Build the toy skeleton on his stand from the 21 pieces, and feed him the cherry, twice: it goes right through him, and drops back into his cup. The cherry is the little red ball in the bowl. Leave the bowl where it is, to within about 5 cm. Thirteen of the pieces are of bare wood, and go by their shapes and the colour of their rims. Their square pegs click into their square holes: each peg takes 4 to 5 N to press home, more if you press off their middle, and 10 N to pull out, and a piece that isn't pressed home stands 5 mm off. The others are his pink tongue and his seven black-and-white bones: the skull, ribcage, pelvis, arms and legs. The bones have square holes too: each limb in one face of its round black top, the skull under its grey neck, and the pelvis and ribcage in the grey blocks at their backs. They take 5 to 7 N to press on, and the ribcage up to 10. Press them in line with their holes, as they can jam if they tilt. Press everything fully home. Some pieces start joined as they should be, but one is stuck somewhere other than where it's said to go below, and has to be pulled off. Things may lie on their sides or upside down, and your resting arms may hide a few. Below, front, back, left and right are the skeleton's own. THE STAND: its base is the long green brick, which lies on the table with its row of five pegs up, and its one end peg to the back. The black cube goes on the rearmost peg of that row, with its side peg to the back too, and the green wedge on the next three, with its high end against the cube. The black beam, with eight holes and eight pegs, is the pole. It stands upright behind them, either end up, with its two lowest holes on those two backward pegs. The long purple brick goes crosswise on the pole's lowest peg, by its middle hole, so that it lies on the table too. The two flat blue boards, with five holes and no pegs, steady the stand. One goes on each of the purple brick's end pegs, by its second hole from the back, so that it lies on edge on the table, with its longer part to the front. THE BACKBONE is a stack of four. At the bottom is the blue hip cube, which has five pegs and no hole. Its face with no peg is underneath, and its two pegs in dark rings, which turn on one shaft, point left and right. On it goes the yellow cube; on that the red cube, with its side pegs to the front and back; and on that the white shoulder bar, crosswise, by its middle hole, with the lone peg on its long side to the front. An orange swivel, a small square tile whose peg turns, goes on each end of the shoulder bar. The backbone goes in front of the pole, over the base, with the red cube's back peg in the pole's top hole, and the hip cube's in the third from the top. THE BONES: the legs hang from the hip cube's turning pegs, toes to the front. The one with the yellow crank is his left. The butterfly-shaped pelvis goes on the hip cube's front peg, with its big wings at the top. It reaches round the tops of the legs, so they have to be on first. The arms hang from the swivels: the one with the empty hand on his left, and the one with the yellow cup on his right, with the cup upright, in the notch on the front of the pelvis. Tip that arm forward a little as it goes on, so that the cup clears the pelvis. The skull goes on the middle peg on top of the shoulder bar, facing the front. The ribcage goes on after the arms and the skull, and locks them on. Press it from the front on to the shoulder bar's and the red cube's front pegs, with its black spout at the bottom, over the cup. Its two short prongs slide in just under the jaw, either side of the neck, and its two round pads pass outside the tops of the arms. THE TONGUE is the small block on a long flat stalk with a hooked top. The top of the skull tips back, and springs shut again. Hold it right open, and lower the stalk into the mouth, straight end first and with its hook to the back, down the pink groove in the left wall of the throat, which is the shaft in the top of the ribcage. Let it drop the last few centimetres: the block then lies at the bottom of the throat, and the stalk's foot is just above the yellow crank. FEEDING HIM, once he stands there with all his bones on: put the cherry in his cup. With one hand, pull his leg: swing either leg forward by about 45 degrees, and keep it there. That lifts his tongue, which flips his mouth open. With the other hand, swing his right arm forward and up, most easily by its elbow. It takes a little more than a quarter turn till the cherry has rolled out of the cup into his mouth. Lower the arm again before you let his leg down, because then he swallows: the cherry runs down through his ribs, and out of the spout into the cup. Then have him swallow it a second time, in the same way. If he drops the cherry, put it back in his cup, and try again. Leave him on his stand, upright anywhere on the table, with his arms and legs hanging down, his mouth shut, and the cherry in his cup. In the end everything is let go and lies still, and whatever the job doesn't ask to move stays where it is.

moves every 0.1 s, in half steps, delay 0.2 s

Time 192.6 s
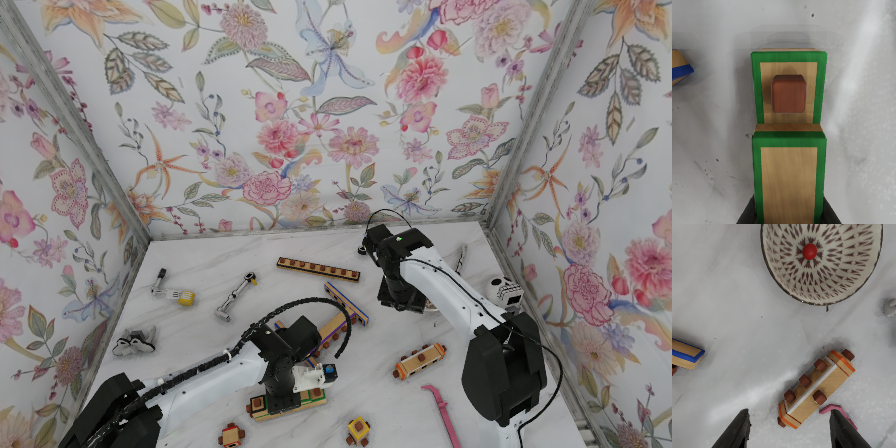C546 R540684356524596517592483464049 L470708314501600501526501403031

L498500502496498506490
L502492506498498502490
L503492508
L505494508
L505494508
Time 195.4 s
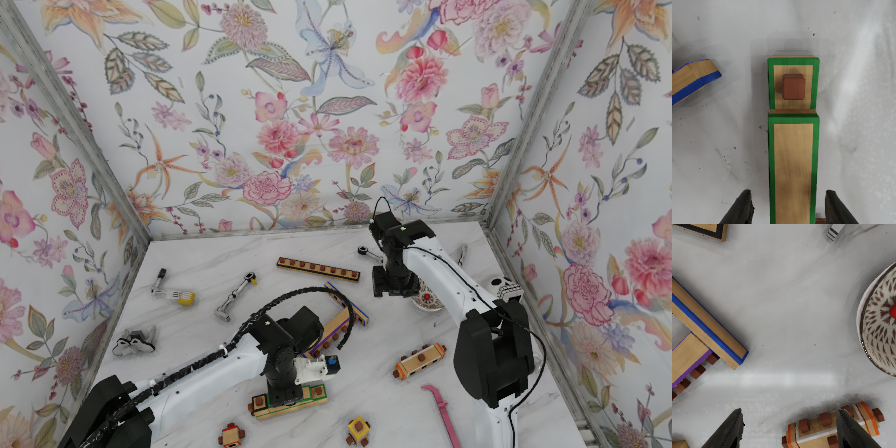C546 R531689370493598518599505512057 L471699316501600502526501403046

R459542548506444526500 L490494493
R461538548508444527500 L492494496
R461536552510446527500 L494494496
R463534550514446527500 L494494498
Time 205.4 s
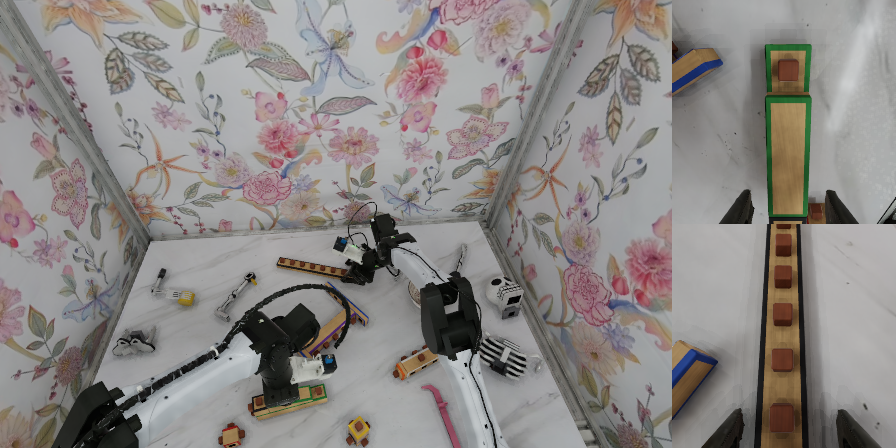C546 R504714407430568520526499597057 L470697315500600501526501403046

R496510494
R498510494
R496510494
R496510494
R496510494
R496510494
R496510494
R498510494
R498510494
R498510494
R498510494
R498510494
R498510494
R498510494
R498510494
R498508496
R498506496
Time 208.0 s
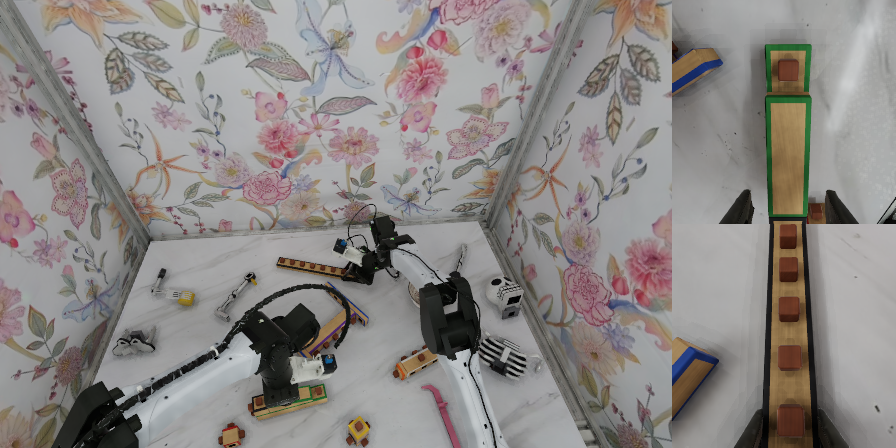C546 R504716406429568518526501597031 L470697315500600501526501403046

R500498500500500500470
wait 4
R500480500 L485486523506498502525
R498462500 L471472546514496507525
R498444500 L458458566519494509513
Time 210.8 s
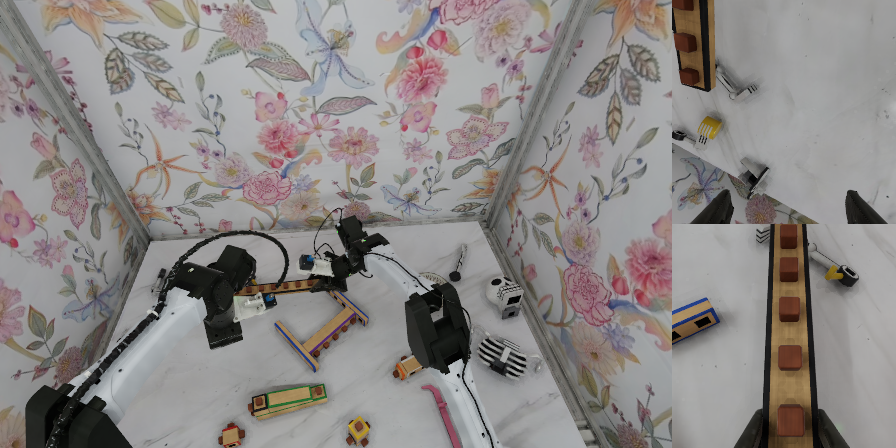C546 R478701385421562497483483597031 L433679345473593526536535414071

R464434472531474518490 L494490526512500503500
R472436474529478518490 L497492522510500503500
R475436478527480518490 L497494520510498503500
R479436481525484516490 L497494518510498503500
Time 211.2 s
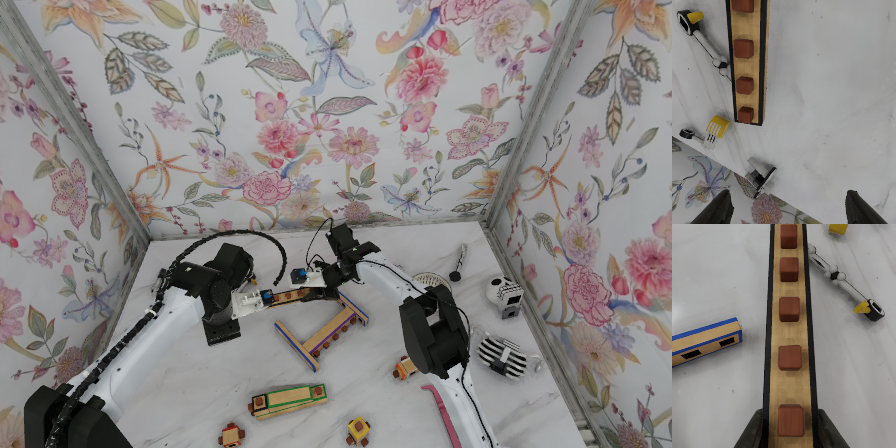C546 R473701379420559492473476593031 L432678347473592528536537414071

R481432487523486515490 L497494518508498502500
R483436491521488515490 L497494516508498502500
R484440493519490515490 L497492516508498502500
R489446491517490513490 L497492516508498502500
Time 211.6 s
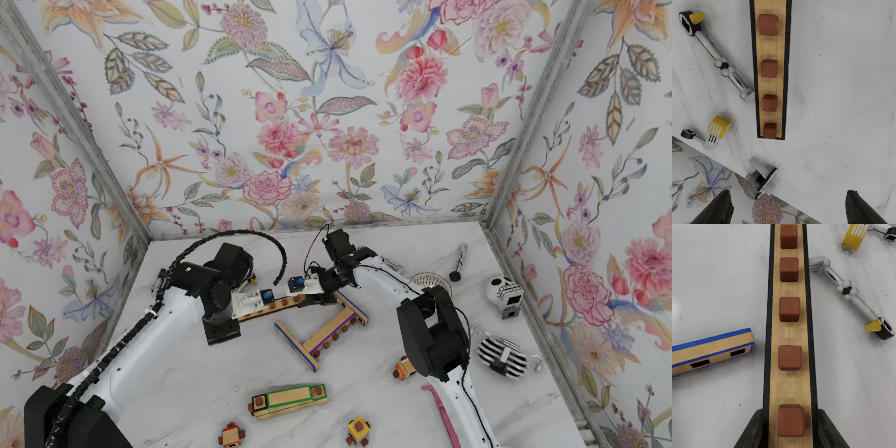C546 R470702376419558490468471590031 L432678347473592529536537414071

R489448491517490513490 L497492516508498502500
R488444493517492513490 L497492516508498502500
R490440495515494511490 L497492516508498502500
R490436497515494511490 L499494516508498502500
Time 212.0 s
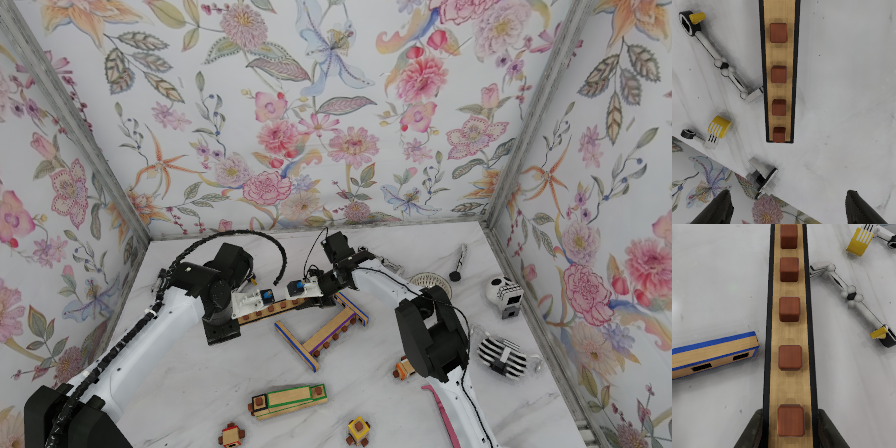C546 R470704375418557489467469589031 L432678347473592529536538414071

R492432501515494511490 L499494514506498500500
R492432501515494511490 L499496510
R492432501513496511490 L501496508
R492432501513496511490 L501496508
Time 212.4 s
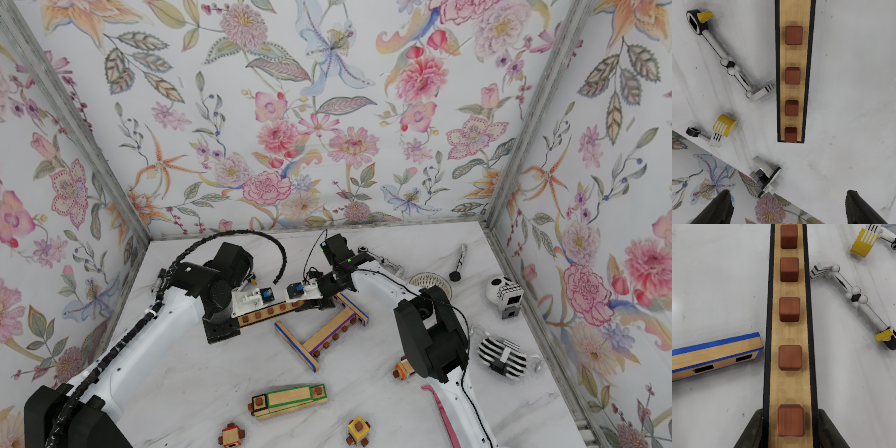C546 R470704374419557489466469589031 L432678348472591531536540415071

R492432501513496511490 L501496508
R492432501513496511490 L501496508
R492432501513496511490 L501496508
R492432501513496511490 L501496508
R492432501513496511490 L502496506
R492432501513496511490 L500498504
R494438502513496511490
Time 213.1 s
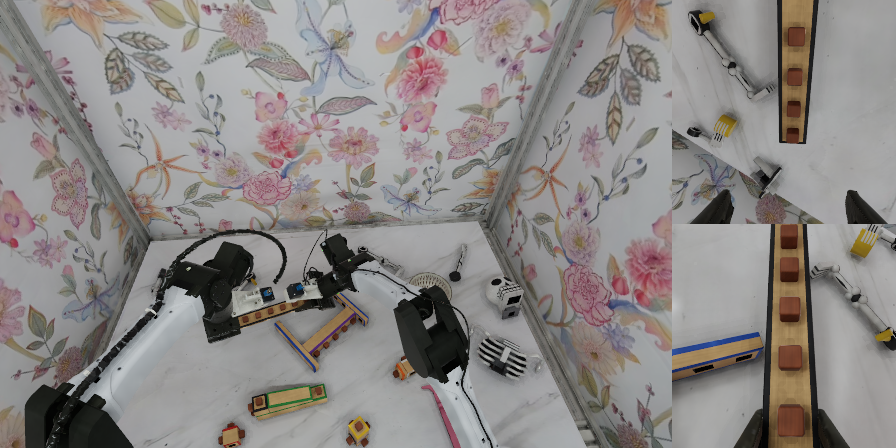C546 R469703375418557489466468589031 L432678349472591531536540416071

R494456502509496509490
R498482502506498504490
hold
R500508502
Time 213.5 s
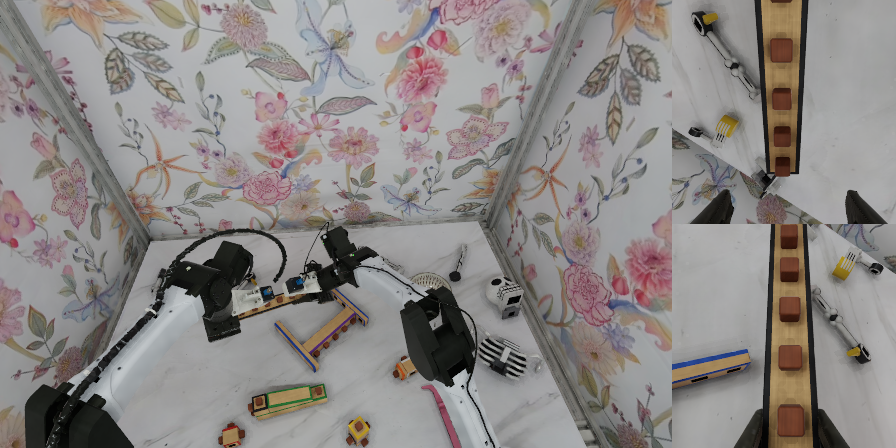C546 R468694375416553491466462586031 L432677349472591531536540416071

R500508500
R500508500
R500508500
R502508500
R502508500
R502508500
R502508500
R502508500
R502508500 L491516509502500502500
R502508500 L485530517
R502508500 L483534517502502504500
R502506500 L487540513
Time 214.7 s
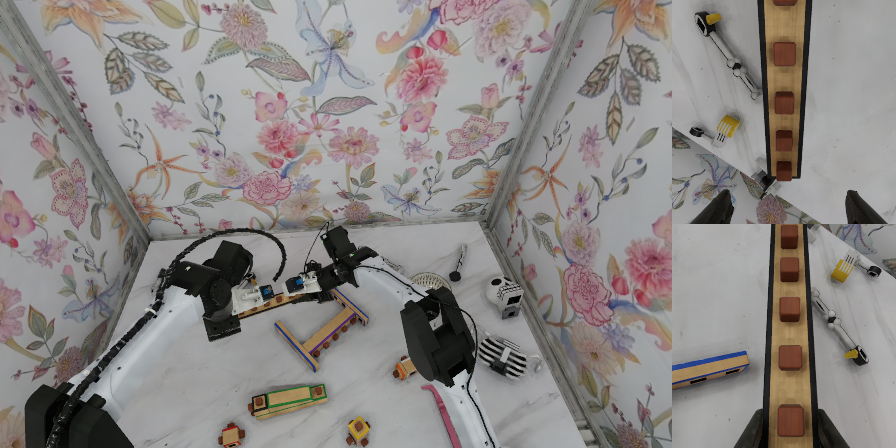C546 R468694375416553491466461586031 L431678350472590533537542417071

R502506502 L491540513
R500504502 L493540512
R500504502 L493538510
R500504502 L496532508
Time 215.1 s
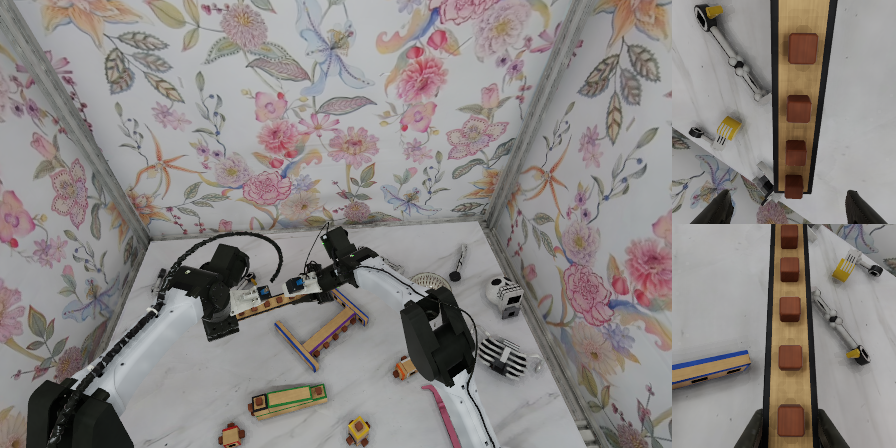C546 R468695375416553491466461586031 L429683352471590533537543418071

R500504502 L498530506
R502504502 L498530504
R500504502 L496532504
R500504502 L496530502
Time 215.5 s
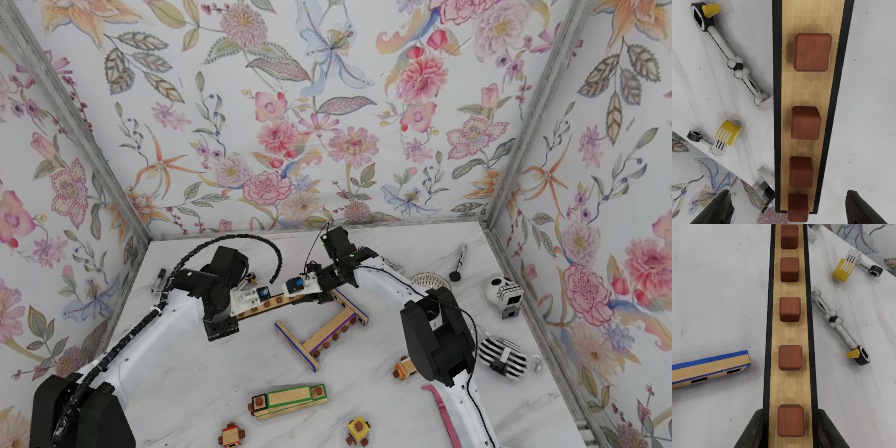C546 R468695375416553491466461586031 L428685354471589534537544418071

R500504502 L498526500
R500504502 L500520498
R500504502 L502518496496504500500
R500504502 L502518494494504500500
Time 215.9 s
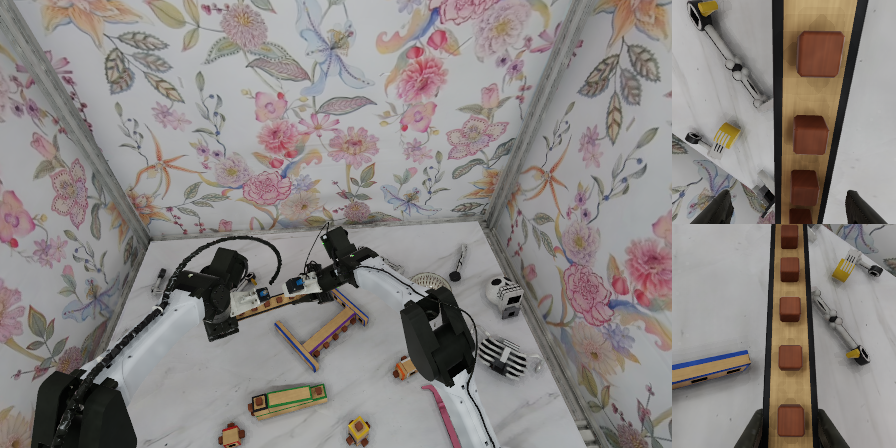C546 R468695375416553491466461586031 L427687355470589535537544418071

R500504502 L500518494494504502500
R500504502 L500516494494504502500
L500516494494504502500
L500516494494504502500
L502516494494504500500
L500516494494504500500
L500516494494504500500
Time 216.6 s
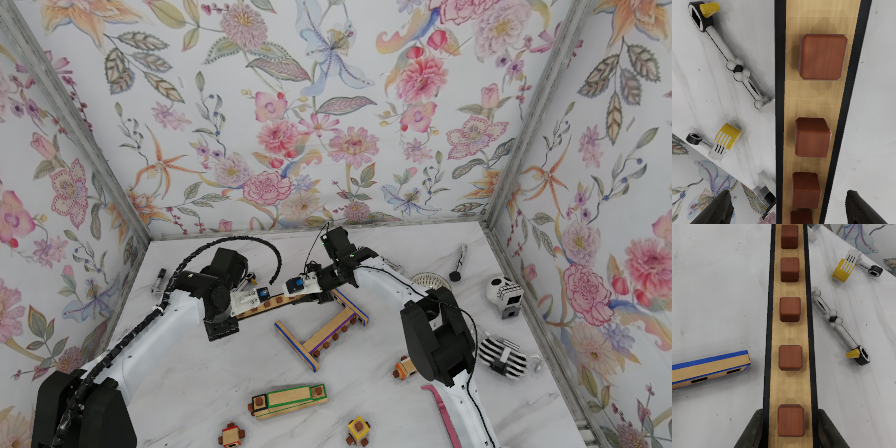C546 R468695375416553491466461586031 L427687355470589535536544418071

L502514494
L504514494
L504514494
L504514494
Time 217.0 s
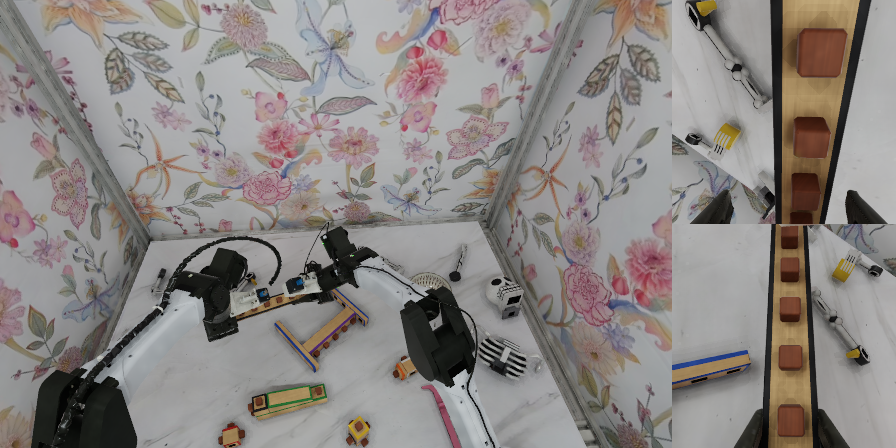C546 R468695375416553491466461586031 L427688354470589534536543417071

L504514494
L504514494
L504510494
L504506496
L504502498
hold
R502504500
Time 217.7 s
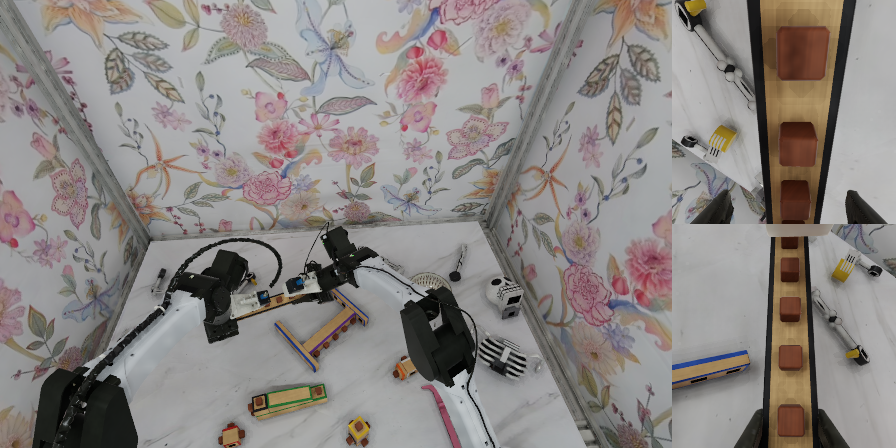C546 R468695375416553491466461586031 L427689354471590533535542416071

hold
L502500500500500500460
L502500500500500500460
L502500500500500500460
L500498500502500500468
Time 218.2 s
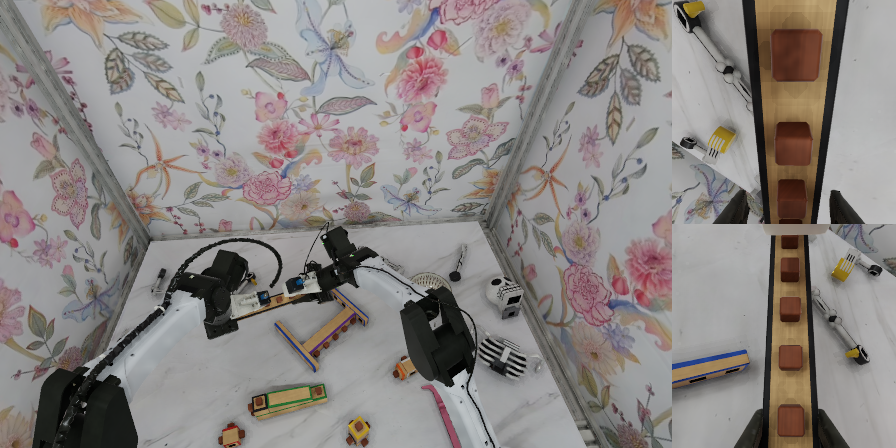C546 R468695375416553491466461586031 L427689354471590533535542416031

L500498500502500500470
L500498500502500500470
L500496500500500500470
hold
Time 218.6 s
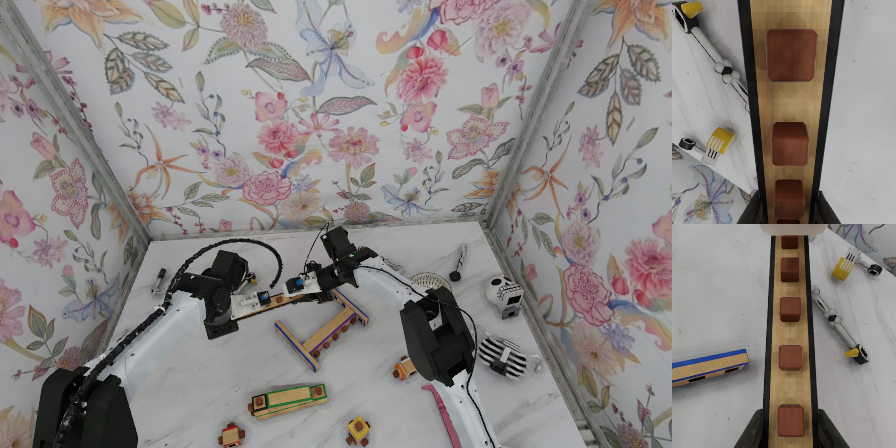C546 R468695375416553491466461586031 L427690354471590533535542416031

L500496500
L500496500
L500496500
hold
L500496500
hold
L500496500
hold
L500496500
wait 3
R500500498498500500516
R500500498498500500516
R500500498498500500514
L502496504
L502494506
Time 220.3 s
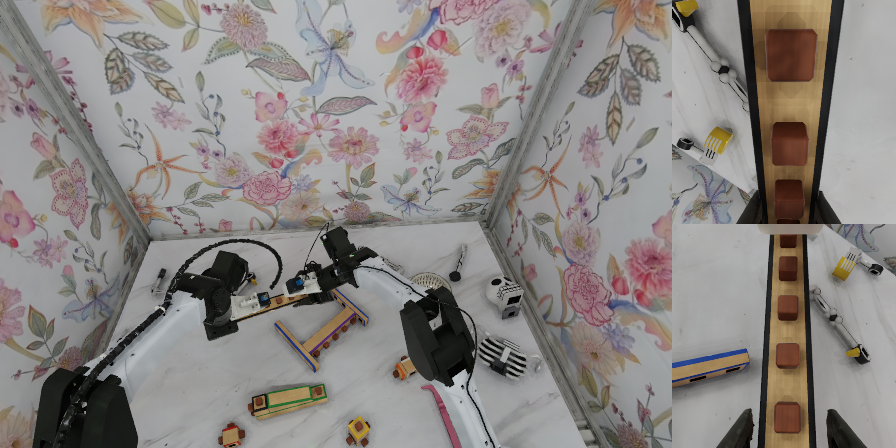C546 R468695375416553491466461586045 L427690353471590531535541416031

L502494506
R522484501 L502496506
R546468505 L502496506
R564452504 L502496506
R580432507 L502496506
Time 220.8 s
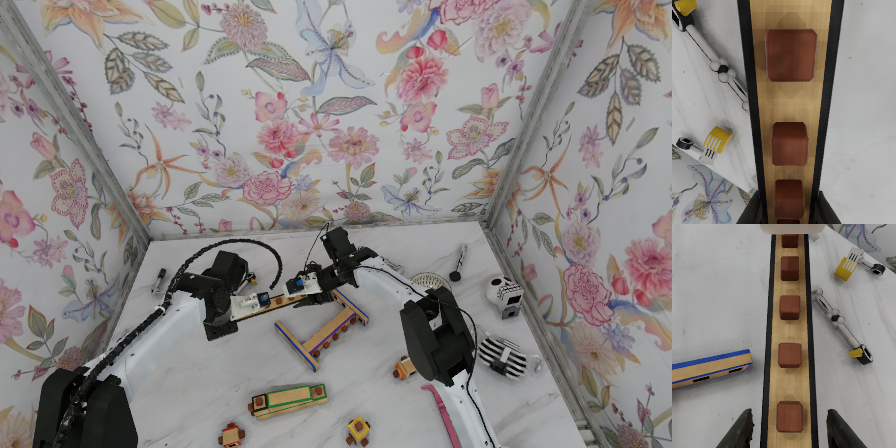C546 R471696375416554489466464587045 L427690353471590532535541416031

R578410475498500502512 L502496506
R572398438490500503512 L502496506
R552422407484500505506 L502498506
R536452398480502505500 L502498504
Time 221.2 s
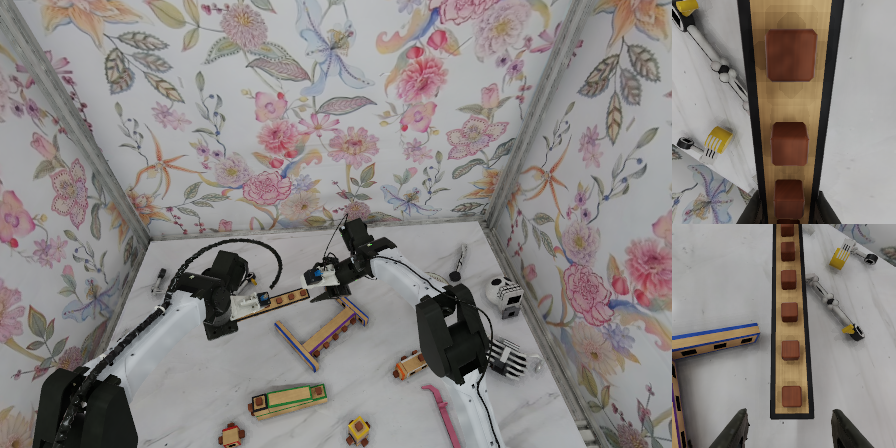C546 R483688374416554491468466589057 L427689353471590532535541416031

R526480399478502505500
R520500409478504503500
R513506415480506505500
R507504414484506505500
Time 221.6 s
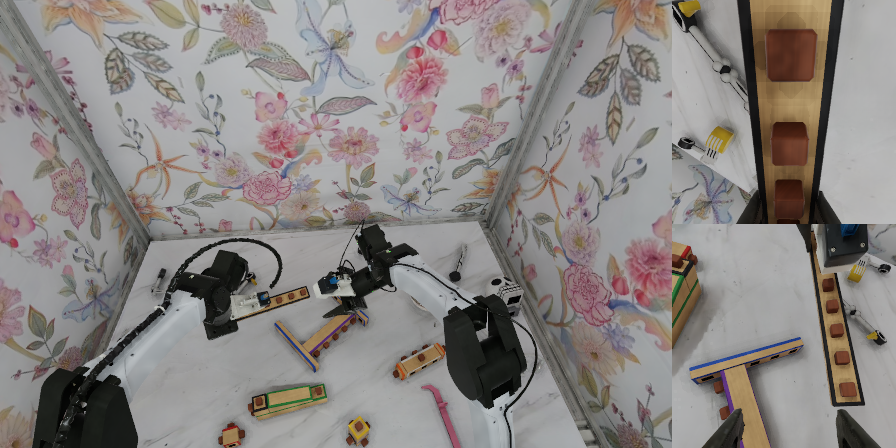C546 R490685358416552485469478593057 L427689353471590532535541416031

R499492444492504505500
R499494450494504506500
R499504446492504505500
R507522424486504505500
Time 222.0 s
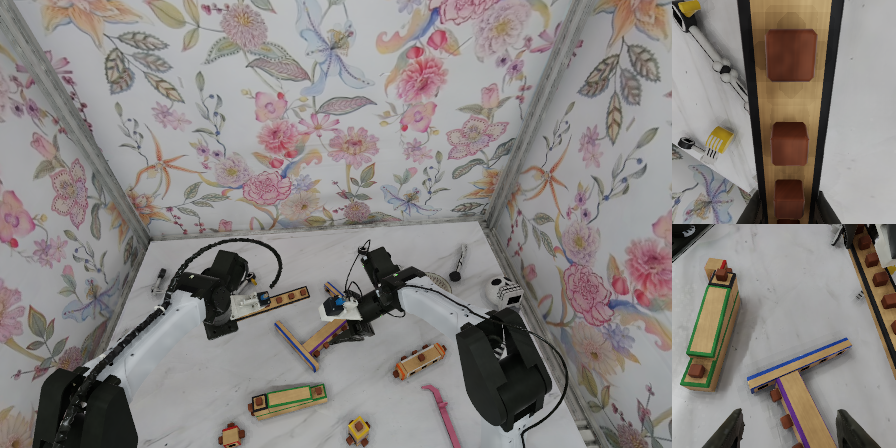C546 R492688345416551482472487595057 L427689353471590532535541416031

R501510446492502505500
R499510452494502506500
R497512452496504506500
R500522440492502503500
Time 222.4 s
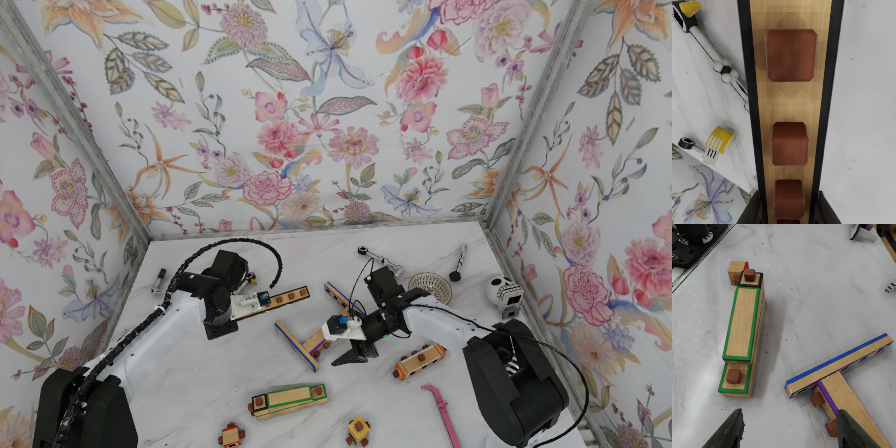C546 R493693336415549480473494596057 L427689354471590532535541416031

R497516450494502504500
R492512467498502506500
R492510473500502506500
R492510475
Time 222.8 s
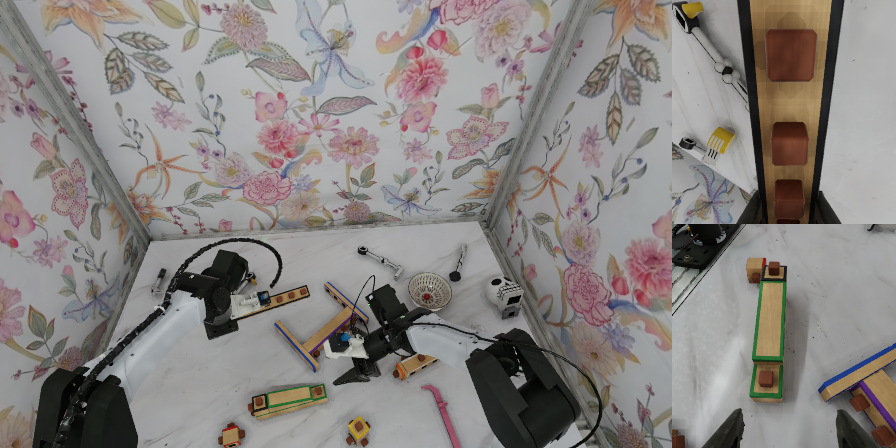C546 R495699327416549477475501597057 L427689354471590533535542416031

R491506479500502506500
R491500483
R493496490
R491496491
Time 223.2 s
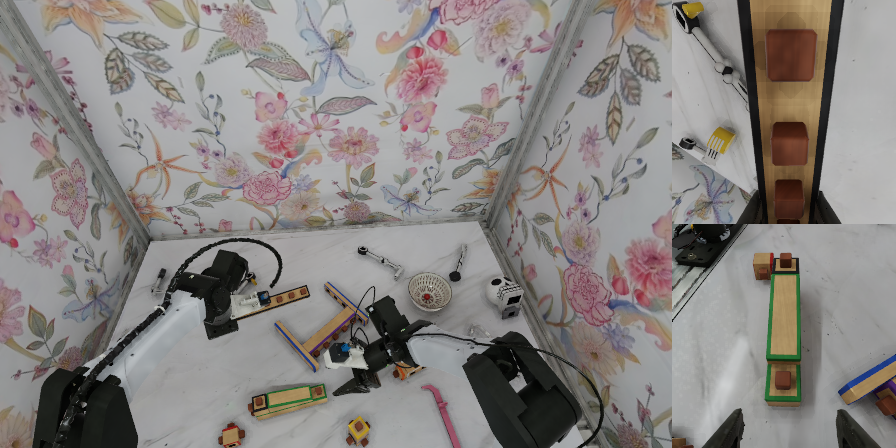C546 R494702323415548477475503597057 L427689354471590533535542416031

R489500491
R489504489
R489506489
R492502496
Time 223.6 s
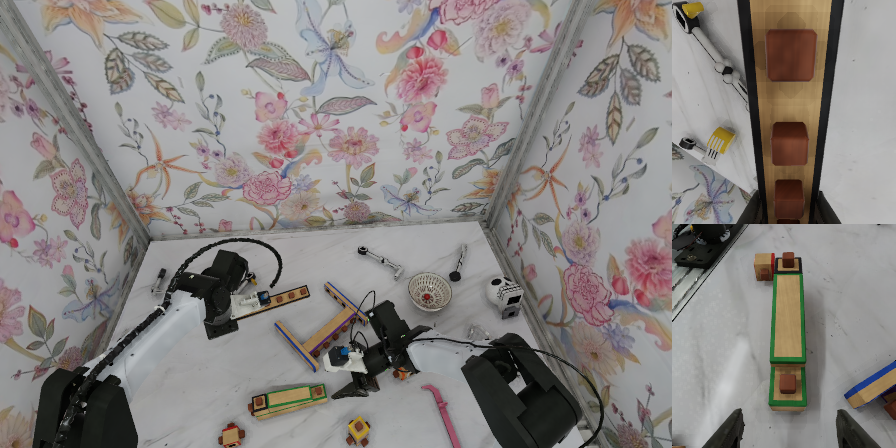C546 R493703322415547477475502597057 L427689354471590533535542416031

R494502498
R496502498
R496502496
R498504496
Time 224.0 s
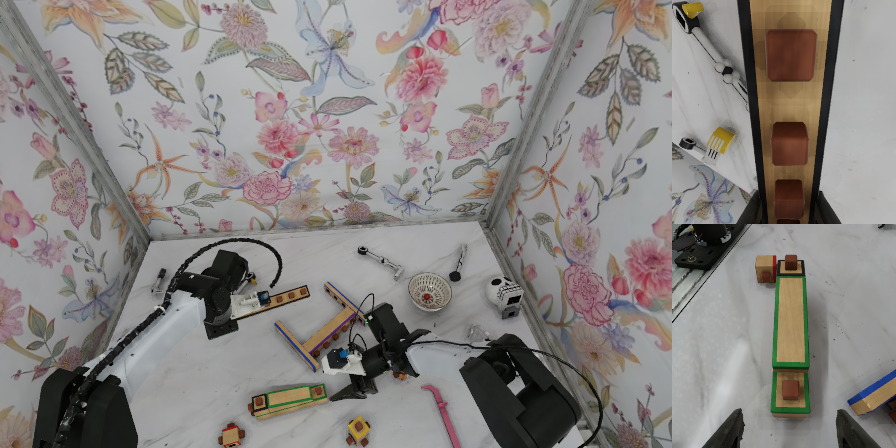C546 R493703322414546478476501597057 L427689354471590533535542416031

R498504496
R498504496
R498504496
R498504496
R500504496
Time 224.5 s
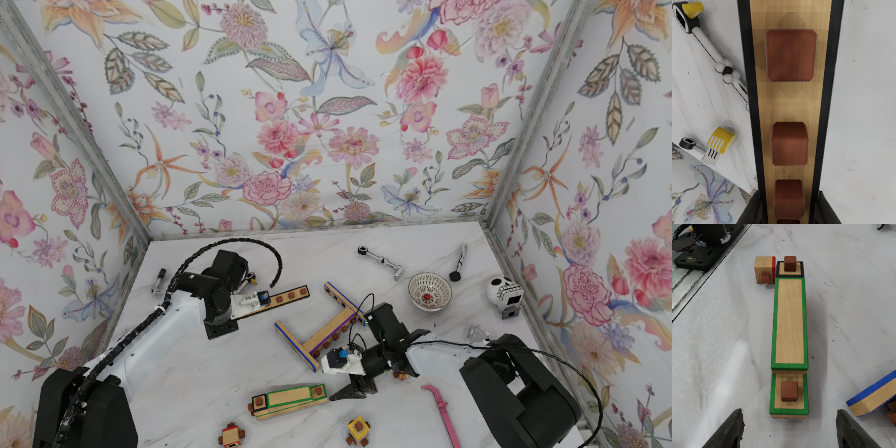C546 R492703322414546478475501597057 L427689354471590533535542416031

hold
hold
hold
hold
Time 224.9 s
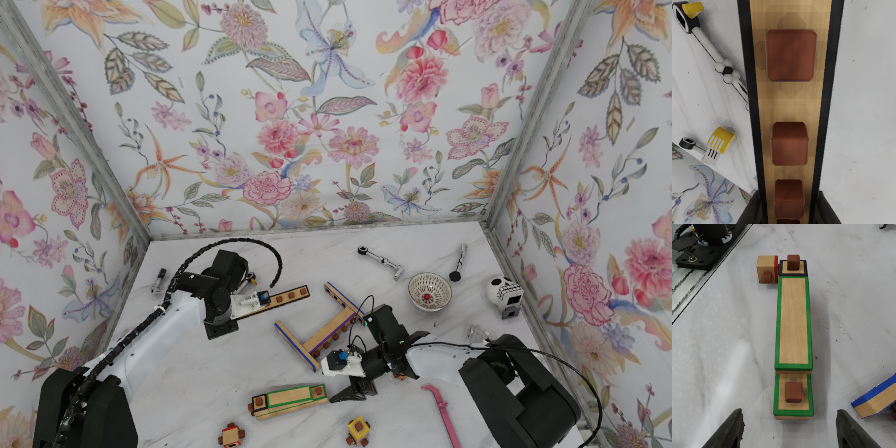C546 R492704321414546478475501597057 L427689354471590533535542416031

R484510499
R466522498500502498500
R452532495
R450540497
R452540501500506496500
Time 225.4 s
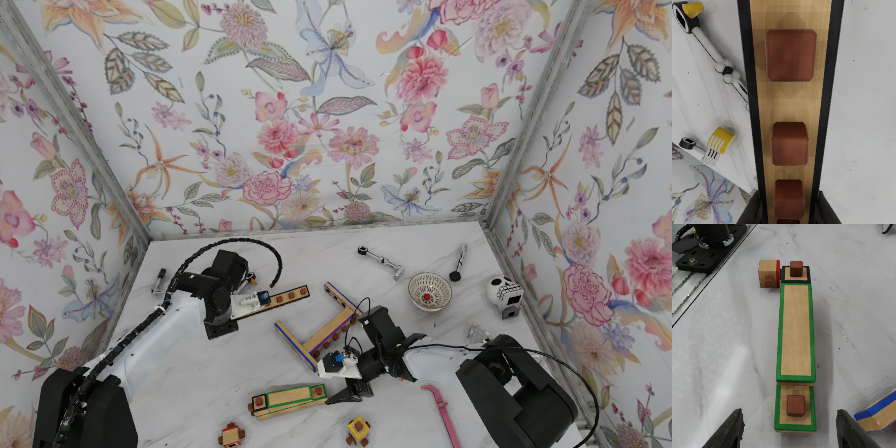C546 R488705319414545476473501596057 L427689354471590533535542416031

R454534505502506498500
R465524510504508498500
R469520512504508500500
R471514514504506500500
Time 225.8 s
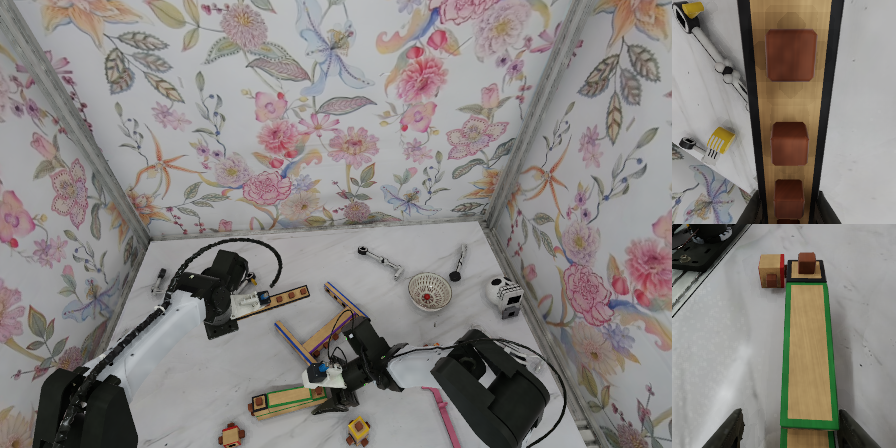C546 R481711316415546475473503596057 L427689354471590533535542416031

R473518512504506500500
R475518512
R477510515506504500500
R477510515506504500500
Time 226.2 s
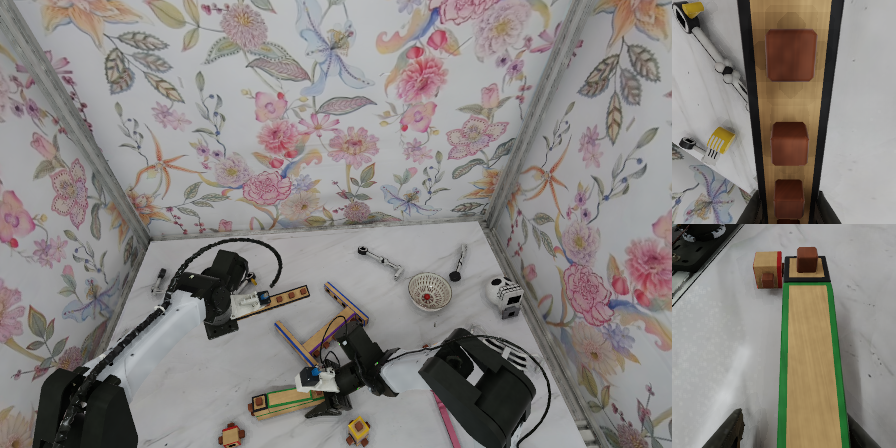C546 R478713316415546476474503597057 L427689354471590533535542416031

R477508515504504500500
R473508514504504500500
R477506517506504502500
R479500521506504502500
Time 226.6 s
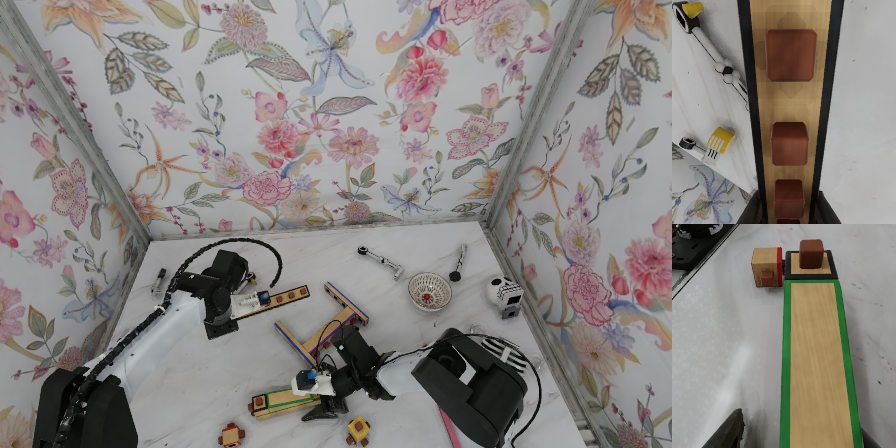C546 R476715315415547476475504597057 L427689354471590533535542416031

R485498521506504502500
R485498519506502502500
R485498519506502502500
R487498519506502502500
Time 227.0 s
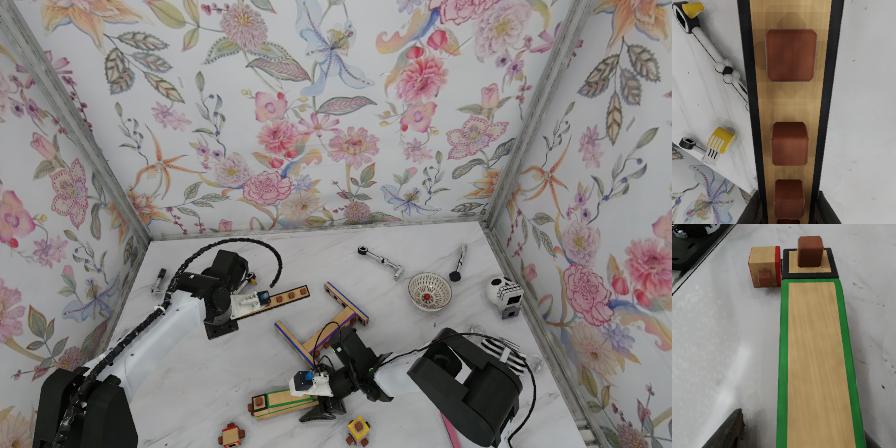C546 R476715315415547476475504597057 L427689354471590533535542416031

R487498517506502502500
R487498517506502502500
R487498517506502502500
R487498517506502502500
R487498517506502502500
R489498515
R491498513
R491498513
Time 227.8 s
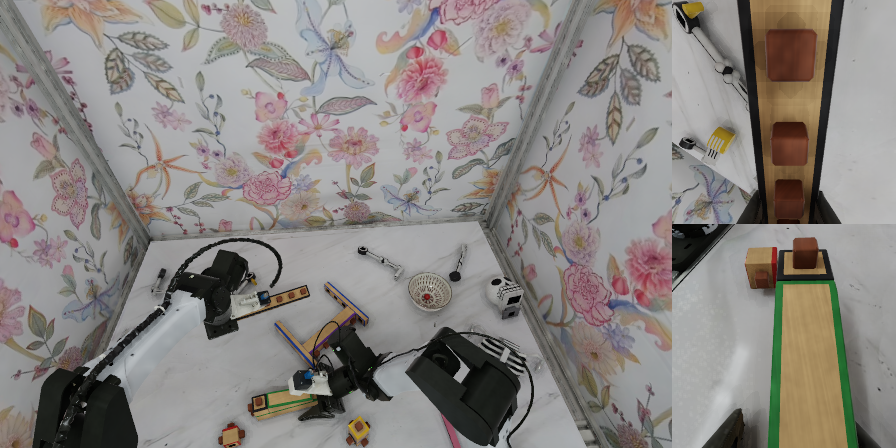C546 R475715316415547477475503597057 L427689354471590533535542416031

R493498512
R496498508
R498498504
R498500504
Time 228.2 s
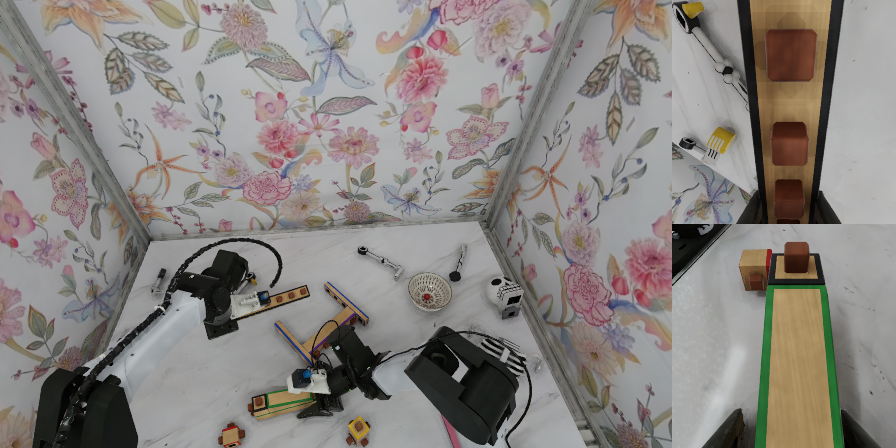C546 R474715317414546478476502597057 L427689354471590533535542416031

R498500504
R498500504
R498500504
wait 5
R500498500500500500460
R500498500500500500460
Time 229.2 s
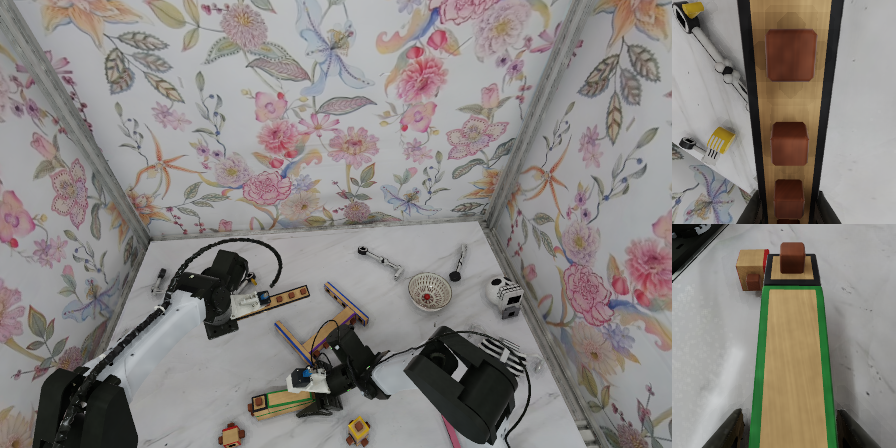C546 R474715317414547478476501597057 L427689354471590533535542416031

R500500500500500498462
R502500496498500500470
R502500496498500500470
R502500496498500500470
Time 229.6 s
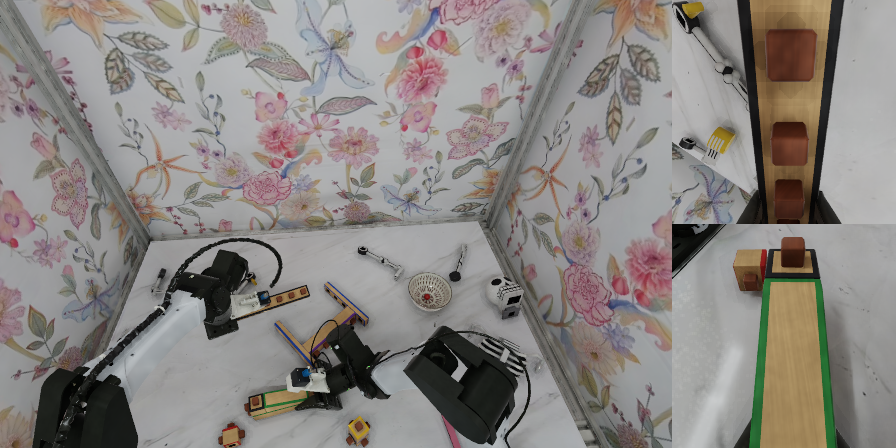C546 R474715318414547479477501597031 L427689354471590533535542416031

R502500496
R502500496
R502500496
R502500496
R502500496
hold
R502500496
R502500496
R502500496
R502500496
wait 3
R500472496 L528504506505506488490
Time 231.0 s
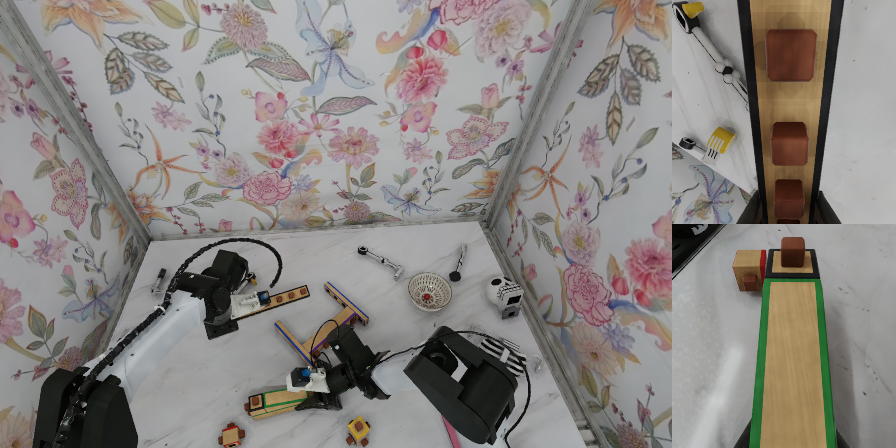C546 R474715318414547479477501597031 L427689354471590533535542416031

R498446496 L553510511508514472490
R511422509504500502490 L571510514508518464490
R520404525509502509490 L579510511508522460490
R524408536511502511490 L576504509508522462490
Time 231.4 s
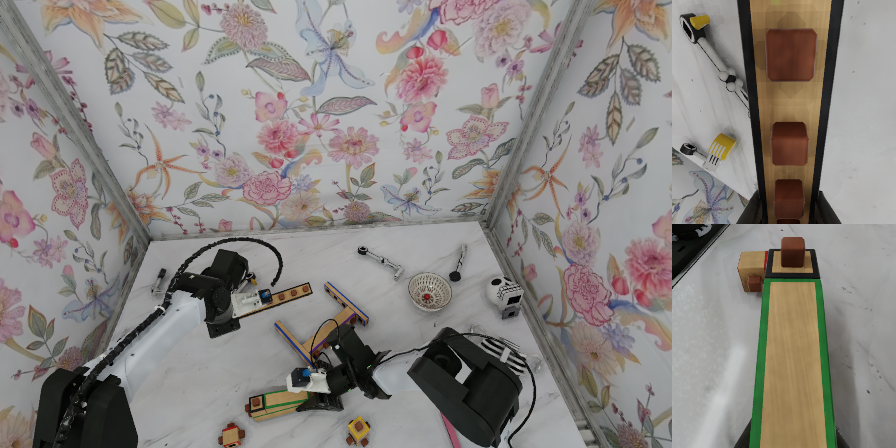C546 R475712316415548478477503597031 L431690356478591535537541416031

R537418544513504513490 L576500505508524464490
R547426545515504515490 L574492505510524465490
R553424545519504517490 L576486505512526463490
R560426538521502519490 L578482503512528463490
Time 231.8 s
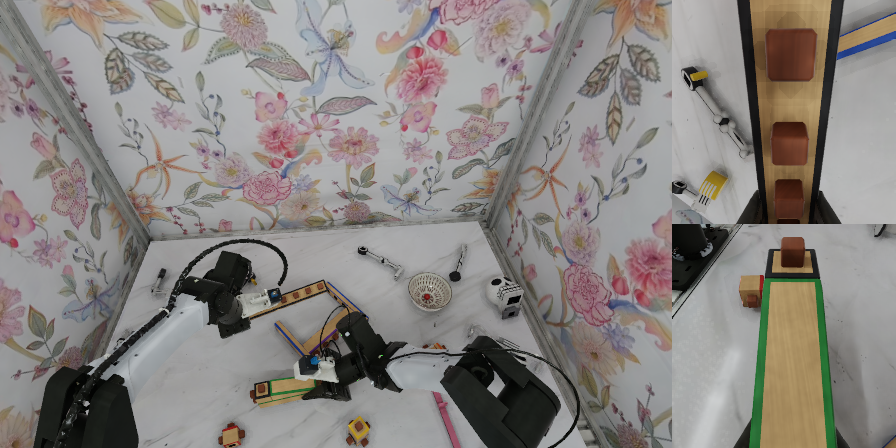C546 R481701322413546485482498598031 L440693357495592538536537414031

R566434530521502517490 L578478501512528463490
R566440526521500517490 L578476501514528463490
R571442522523502515490 L578472497514528463490
R573442521525502516490 L578470497514530463490
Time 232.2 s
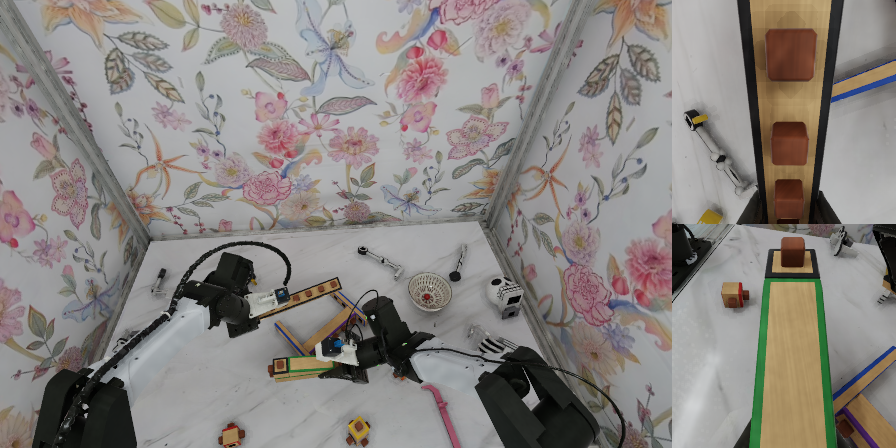C546 R491693330409541495489488599031 L449692358512590541533535413031

R573444515525502516490 L578466497514530463490
R573444513527502516490 L579464493516532463490
R576448507529504516490 L577460489516532463490
R576450505529504514490 L577458487516532463490
